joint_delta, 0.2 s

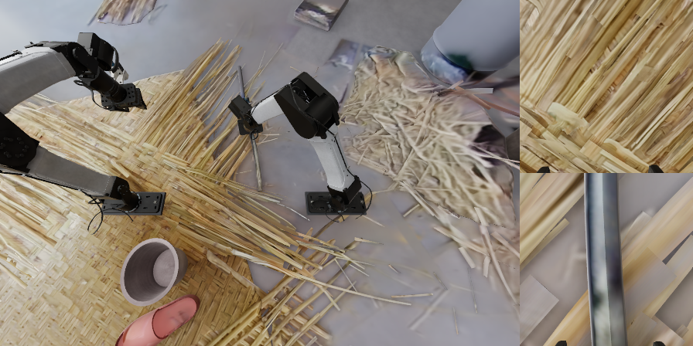R joints 46 133 79 -12 17 32, 373 -45 31, 47 8 -88, 18 -98 1, 50. L joints -2 90 70 -57 -3 -14, 327 363 222, 24 6 -97, 20 -98 -1, 59. Camera -128 -91 746, 36 0 -93, 0 -100 0

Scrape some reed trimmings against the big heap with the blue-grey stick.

R501501502497503505457 L500500500500500500501
